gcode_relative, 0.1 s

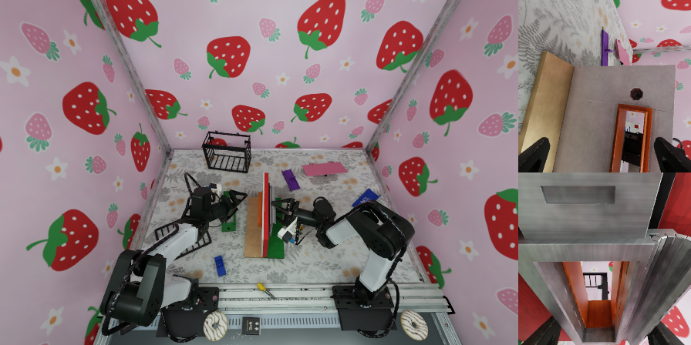R 280 1 158, 30 95 0, 0 0 100, 72. L 314 135 147, 56 -71 -43, 13 -44 89, 91. Camera -117 65 878, 62 -1 -78, -1 -100 0

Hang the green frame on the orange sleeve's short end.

T1 G91 G1 X0.0 Y0.0 Z0.0 A0.0 B0.0 C0.0 S30.8
T2 G91 G1 X0.7 Y4.3 Z-4.2 A3.7 B0.8 C-0.2 S91.5
